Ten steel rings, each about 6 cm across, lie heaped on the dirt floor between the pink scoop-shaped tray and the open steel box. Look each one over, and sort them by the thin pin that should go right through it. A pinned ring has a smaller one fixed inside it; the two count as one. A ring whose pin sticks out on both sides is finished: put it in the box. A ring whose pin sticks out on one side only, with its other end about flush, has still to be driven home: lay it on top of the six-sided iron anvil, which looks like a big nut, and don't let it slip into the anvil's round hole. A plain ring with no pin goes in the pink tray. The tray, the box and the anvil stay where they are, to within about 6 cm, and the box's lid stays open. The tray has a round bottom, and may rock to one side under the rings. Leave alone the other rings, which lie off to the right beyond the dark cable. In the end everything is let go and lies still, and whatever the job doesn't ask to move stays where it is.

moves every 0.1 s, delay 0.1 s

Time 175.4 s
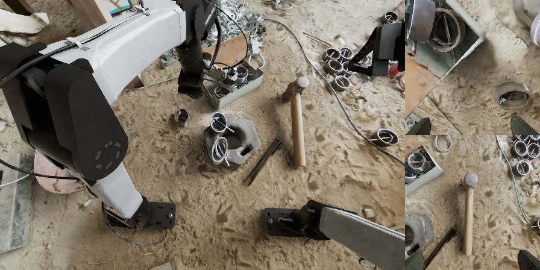C567 R577561308501588548600500499092 L490607334506598518479519404080

L479491480496483485505
L478492480495483485505
L477493480495482485500
L487490486497487487500
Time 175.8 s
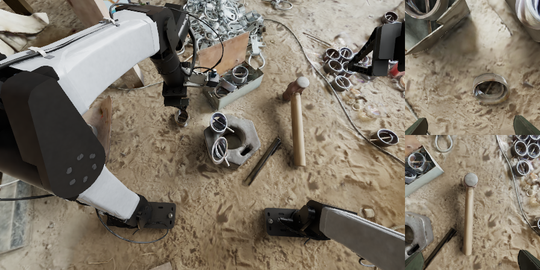C567 R577561308501588548600500499092 L477611326512599509502509400086

L491493488498488488500
L494495489498489489500
L492496489498489490500
L498491494501492491500
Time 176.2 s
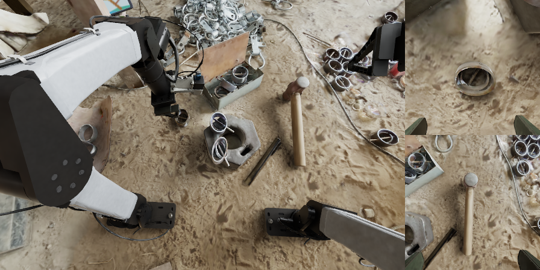C567 R577561308501588548600500499092 L470615321516599503515500401086

L505493498503495492500
L509494501505497493500
L509496501504497493500
L508495501504497494500
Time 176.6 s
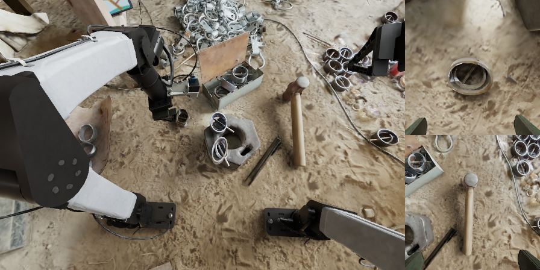C567 R577561308501588548600500499092 L469618320518598503519499402086

L509494502504498494500
L509495502503498494500
L509495502503498494500
L508496502503498495500
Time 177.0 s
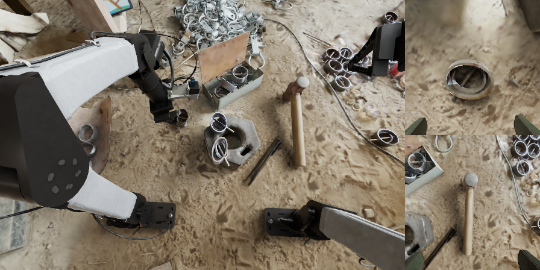C567 R577561308501588548600500499092 L469620320519598503520499402086

L508495501503498495500
L508493502503498495500
L508491502503499495500
L508490503503499495500
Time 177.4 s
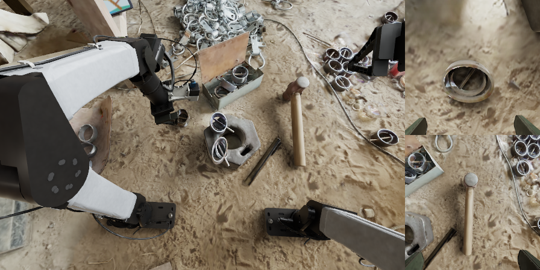C567 R577561308501588548600500499092 L469622319519598503521499402086

L508489503503499495500
L508489503503499495500
L507490503503499496500
L505490503503500497500
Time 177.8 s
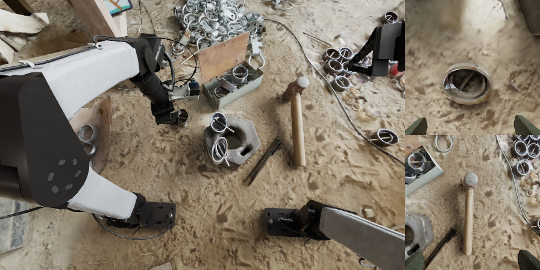C567 R577561308501588548600500499092 L470621320522598504522499402086

L504492502503500498500
L502495502
L501497502
hold
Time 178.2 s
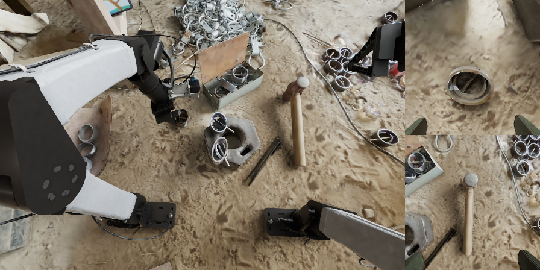C567 R577561308501588548600500499092 L471619320524597506522501402087

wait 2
L503511501499499501500
L506522501499497501500
L507534499497497501500
L508545493494498502500
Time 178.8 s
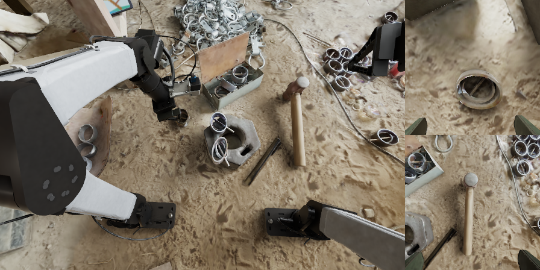C567 R577561308501588548600500499092 L472621323525596512524505403087

L507545491493499502500
L505541490493499502500
L502528491494499502500
L500520491494500503500
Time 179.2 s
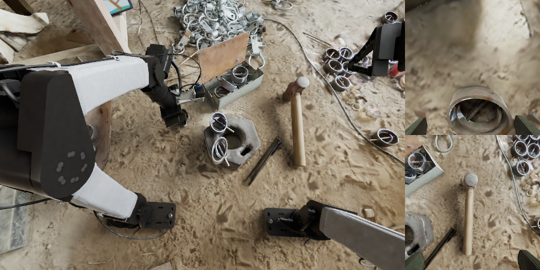C567 R577561308501588548600500499092 L475631323525596510526503403087

L500514492495500502500
L500513492496500502500
L499513492496500502500
L499513492496501502500
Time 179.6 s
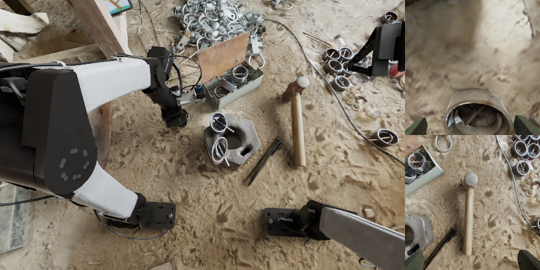C567 R577561308501588548600500499092 L475632323525596509526503403087

L499511494496501502460
L499507496498501502460
L499503498499500502460
L499503498499500502460
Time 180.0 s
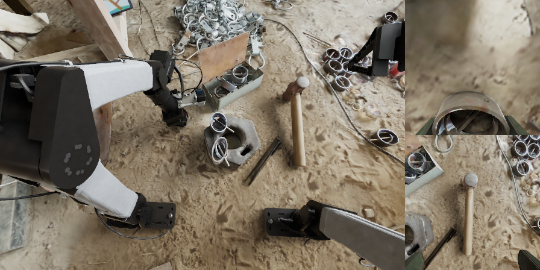C567 R577561308501588548600500499092 L475634322524597507526500403066

L499503498499500502460
L499503498499500502460
L499496498
L499489498
L499475500
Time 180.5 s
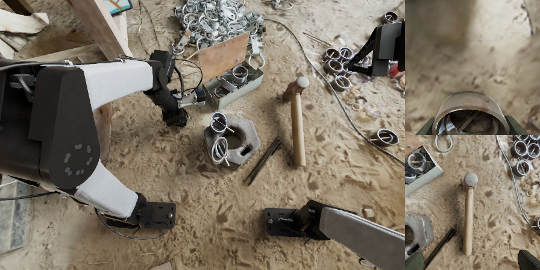C567 R577561308501588548600500499092 L475634321524597506526500403066

L499461502
L501448510505500499490
L503438517509500498490
L503436517510500497490
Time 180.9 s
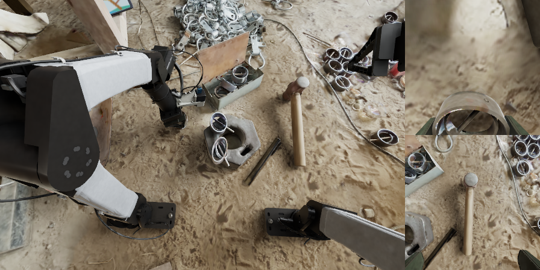C567 R577561308501588548600500499092 L474626318521598498526493404066

L503438515509500498490
L502454512508500498490
L502468511508500498490
L501478508507500498490
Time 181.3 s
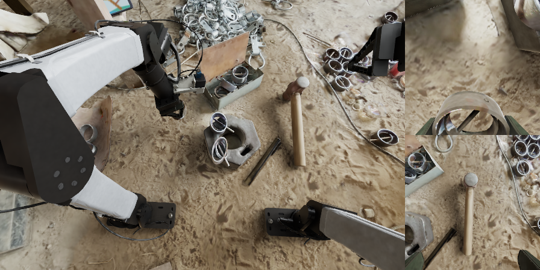C567 R577561308501588548600500499092 L474616320521598500526495403066

L501480506506500498490
L501480506506500498490
L501481506506500498490
L500487505505500499490
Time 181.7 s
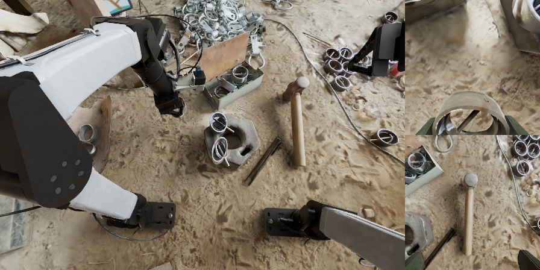C567 R577561308501588548600500499092 L475612321522597505526499403066

L500495502
hold
hold
hold
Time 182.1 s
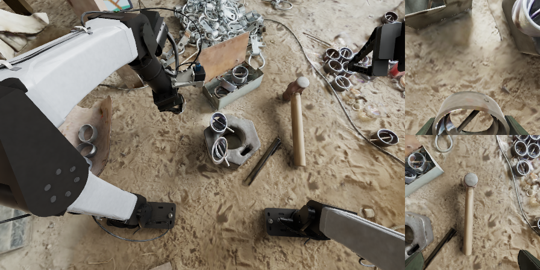C567 R577561308501588548600500499092 L475610322523597507526501403066

L501491499
L502481499499501500490
L515480497501506500490
L528486496502512500490
L538498489500516501490
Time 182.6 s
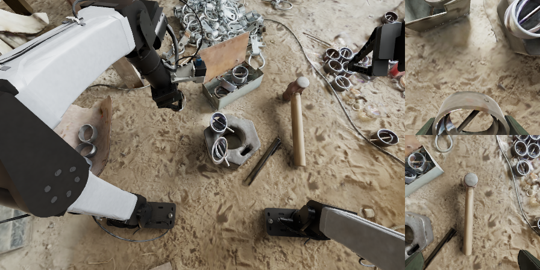C567 R577561308501588548600500499092 L478604321523597505521500402066

L540504487500518502490
L541510488499518502490
L540515488499518503490
L526515492498513503490
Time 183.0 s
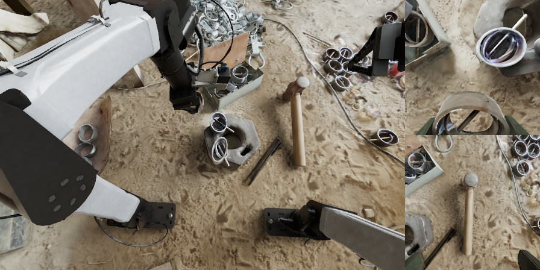C567 R577561308501588548600500499092 L492603316523597502502502400066

L527515493498513502490
L532514494499515502490
L529513494499514502490
L531514491499515501490
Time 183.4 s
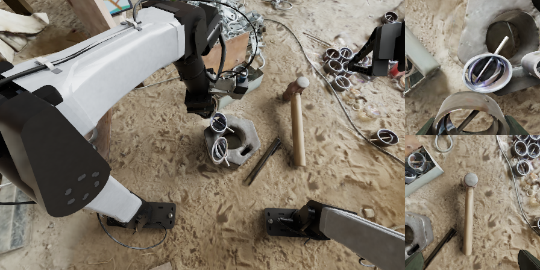C567 R577561308501588548600500499092 L501605314522597499490501401066

L533514491500516501490
L531514492499514501490
L535516492499516501490
L537516492499516501490
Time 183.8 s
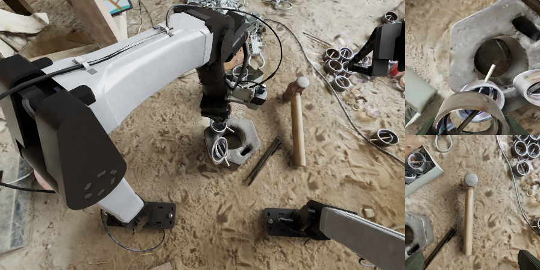C567 R577561308501588548600500499092 L511607310521598495474501403066

L535515491499516500490
L533516489499516500490
L530516490498514500490
L529516491498514500490
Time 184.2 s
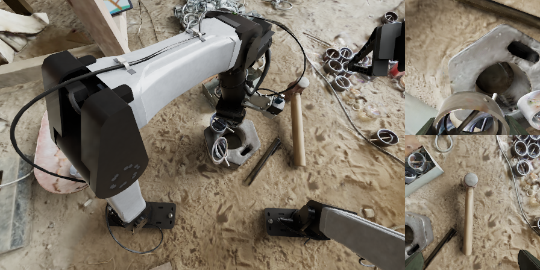C567 R577561308501588548600500499092 L521609308521598493461502408066

L523515491498511501490
L516518492497508501490
L512519494497506500490
L509521495497505501490
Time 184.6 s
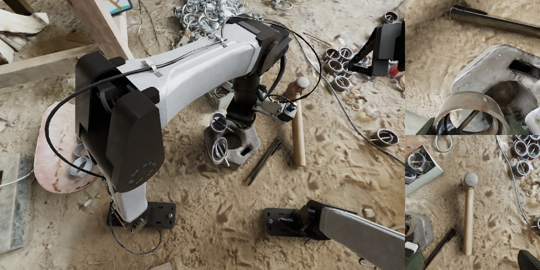C567 R577561308501588548600500499092 L527611307520598492453502412066

L509521496497504500490
L508522494497504501490
L507523493497504501490
L506524492496504501490
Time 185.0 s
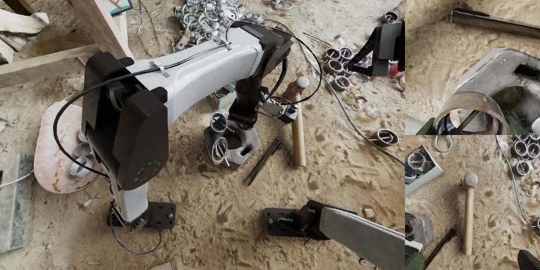C567 R577561308501588548600500499092 L530613307521597492451504413066

L504525491496504502490
L501525491495503503490
L501523491495503503490
L500521492495502503490
